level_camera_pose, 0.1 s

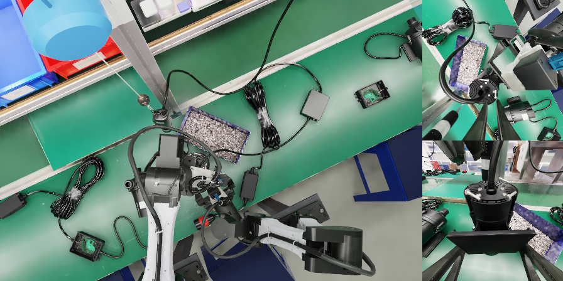R -14 973 -22, -50 29 81, 85 -1 53, 80. L -47 866 -6, 28 96 6, -10 9 -99, 12. Camera 1087, 0 100 10, 100 0 0
R496743245450529581585499553080 L488716248528596506490509401012

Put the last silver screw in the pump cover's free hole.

R496743245450529581585499553075 L487713251524596513493515401012
